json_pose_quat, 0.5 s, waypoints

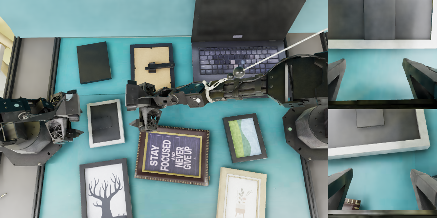R 64 139 47, -3 70 -71, 100 4 0, 65. L 38 306 49, 5 -42 -91, -99 -14 1, 65. Camera -161 32 830, 29 0 -96, -2 -100 0
{"right": {"position": [0.064, 0.139, 0.047], "rotation": [0.276, -0.642, -0.665, -0.263], "gripper": 0.065}, "left": {"position": [0.038, 0.306, 0.049], "rotation": [0.144, 0.739, -0.638, 0.161], "gripper": 0.065}}

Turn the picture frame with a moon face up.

{"right": {"position": [0.061, 0.154, 0.042], "rotation": [0.281, -0.639, -0.666, -0.263]}, "left": {"position": [0.036, 0.309, 0.043], "rotation": [0.157, 0.738, -0.632, 0.176]}}
